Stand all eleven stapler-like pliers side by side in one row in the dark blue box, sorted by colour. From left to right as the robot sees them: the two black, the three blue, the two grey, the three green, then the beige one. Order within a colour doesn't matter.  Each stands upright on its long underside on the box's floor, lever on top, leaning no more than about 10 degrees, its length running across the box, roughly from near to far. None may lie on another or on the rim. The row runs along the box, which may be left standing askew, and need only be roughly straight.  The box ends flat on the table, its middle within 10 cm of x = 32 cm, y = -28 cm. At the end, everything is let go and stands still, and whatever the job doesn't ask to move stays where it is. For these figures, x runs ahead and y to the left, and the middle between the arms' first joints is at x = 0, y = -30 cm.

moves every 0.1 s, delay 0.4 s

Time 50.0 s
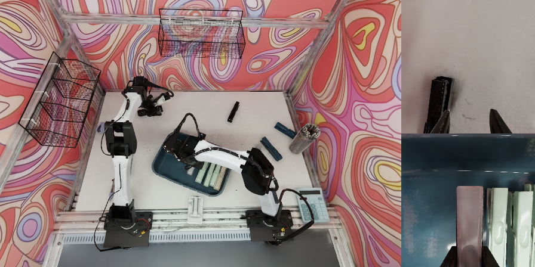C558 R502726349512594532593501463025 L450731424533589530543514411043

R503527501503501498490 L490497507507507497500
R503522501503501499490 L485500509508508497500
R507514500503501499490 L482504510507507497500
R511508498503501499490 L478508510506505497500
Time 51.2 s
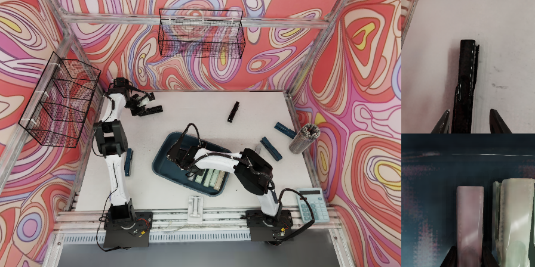C558 R503741348510594534593503463025 L432732428539584536536523409043

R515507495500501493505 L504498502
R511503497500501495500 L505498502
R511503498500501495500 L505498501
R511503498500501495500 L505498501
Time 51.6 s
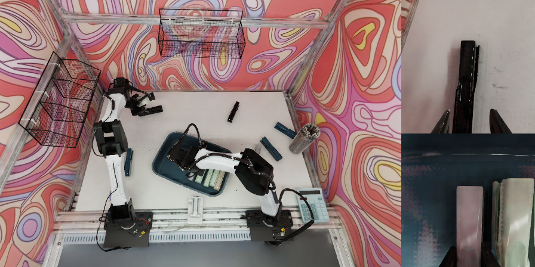C558 R503741348510594534593504463031 L433732428539584537535523409043

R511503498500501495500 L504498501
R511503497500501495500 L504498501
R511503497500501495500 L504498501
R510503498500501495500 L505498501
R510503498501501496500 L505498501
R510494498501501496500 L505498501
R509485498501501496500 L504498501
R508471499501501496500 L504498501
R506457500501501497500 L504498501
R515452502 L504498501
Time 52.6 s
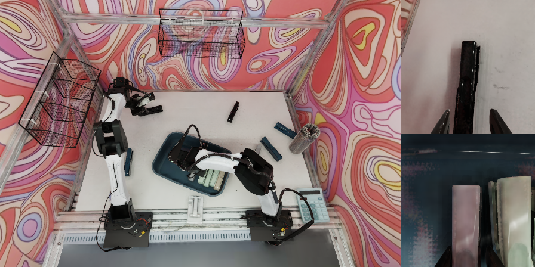C558 R505742347511594533593502463032 L433732428539584537535524409043

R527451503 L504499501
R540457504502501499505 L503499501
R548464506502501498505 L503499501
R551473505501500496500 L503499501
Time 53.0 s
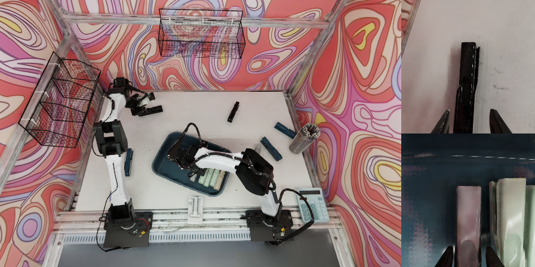C558 R505737347514594532593499463032 L433732428540584537535523409043

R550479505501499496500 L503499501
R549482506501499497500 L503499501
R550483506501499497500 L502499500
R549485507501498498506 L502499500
